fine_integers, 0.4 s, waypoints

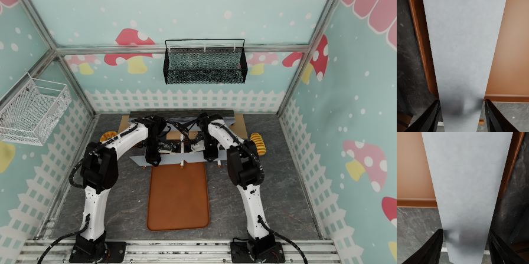R 416 -132 48, -1 -1 -100, 100 9 -1, 59. L 393 130 50, -1 1 -100, -100 -10 1, 59. Camera -119 -75 894, 63 0 -78, 0 -100 0
41609,-13236,4834,-21216,-23162,275,5923,39309,13023,4983,23239,-21099,-167,5912

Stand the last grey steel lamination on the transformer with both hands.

41599,-13238,6489,-21358,-23324,-58,5368,39310,13015,6536,23421,-21255,93,5422
